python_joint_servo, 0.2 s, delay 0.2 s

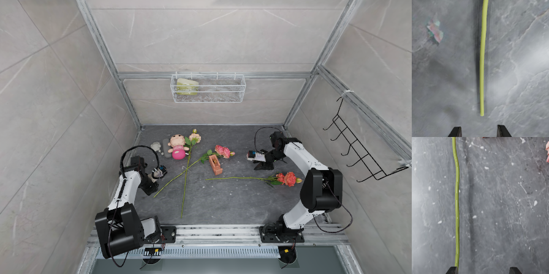R joints 1 96 73 -63 -29 -86, 311 -220 127, 7 49 -87, 100 -6 4, 40. L joints 17 71 45 -60 8 57, 202 340 76, 12 -12 -99, -66 -75 1, 30. Camera -126 62 889, 65 0 -76, 0 -100 0
right.servo_j([0.013, 1.670, 1.282, -1.105, -0.505, -1.497])
right.gripper.move(0.040)
left.servo_j([0.293, 1.247, 0.793, -1.042, 0.136, 0.999])
left.gripper.move(0.030)

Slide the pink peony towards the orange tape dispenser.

right.servo_j([0.015, 1.657, 1.320, -1.191, -0.513, -1.483])
left.servo_j([0.295, 1.248, 0.789, -1.038, 0.131, 1.001])
left.gripper.move(0.029)
